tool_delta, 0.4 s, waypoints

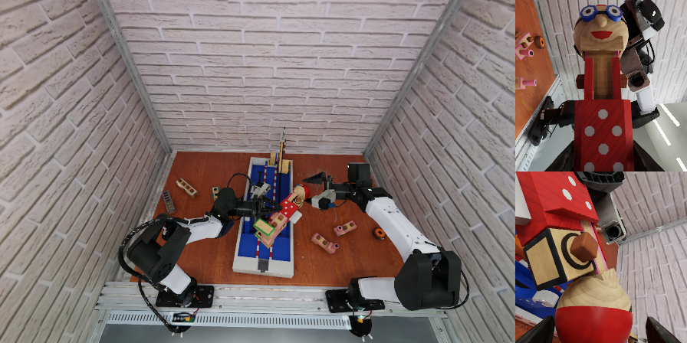R 183 634 425, -91 32 25, -14 -83 54, 75. L 78 645 346, 99 -6 -11, -6 -100 -3, 46. Camera 890, 1 78 63, 100 -1 0

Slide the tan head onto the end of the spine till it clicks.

R509514458506495528501 L500500500500500500454
